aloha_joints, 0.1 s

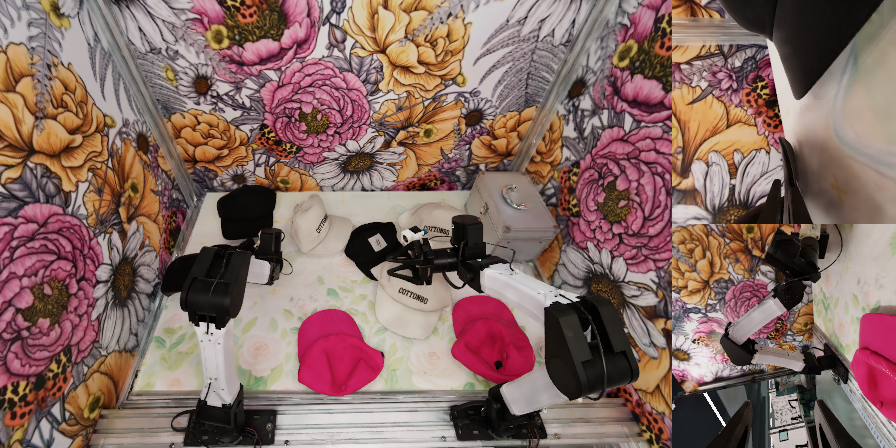R joints 12 87 49 7 -78 68, 290 -75 216, -2 99 -11, -16 -11 -98, 47. L joints -9 120 58 23 -59 57, 463 374 54, 53 78 -32, -20 -25 -95, 7. Camera -133 58 866, 65 0 -76, -2 -100 -1
[-0.157, 2.088, 1.017, 0.397, -1.036, 0.993, 0.07, 0.204, 1.518, 0.863, 0.115, -1.361, 1.195, 0.51]

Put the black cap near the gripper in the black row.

[-0.179, 2.129, 0.992, 0.443, -1.013, 0.985, 0.03, 0.204, 1.518, 0.863, 0.115, -1.361, 1.195, 0.52]
